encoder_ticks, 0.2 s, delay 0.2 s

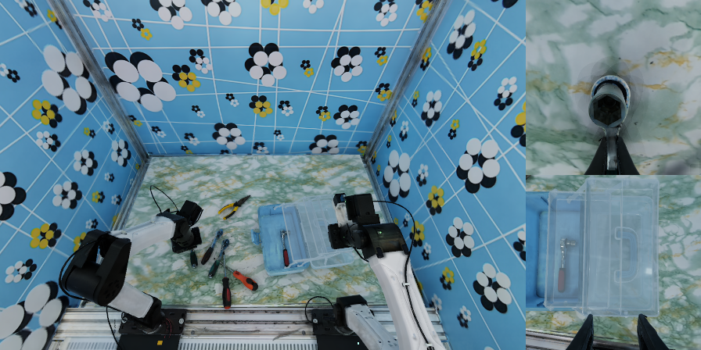R joints 7 53 61 -71 -1 -2, 208 -276 218, 45 7 -89, 14 -99 0, 39. L joints -19 89 44 -38 -6 -39, 253 236 18, 14 7 -99, 35 -94 -2, 10. Camera -114 -53 901, 63 1 -77, 1 -100 -1
2127,2652,2748,1241,2038,2028,39,1835,3066,2550,1621,1974,1602,10

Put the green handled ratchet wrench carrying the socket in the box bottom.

2127,2652,2748,1241,2038,2028,40,1836,3029,2603,1477,1977,1590,0
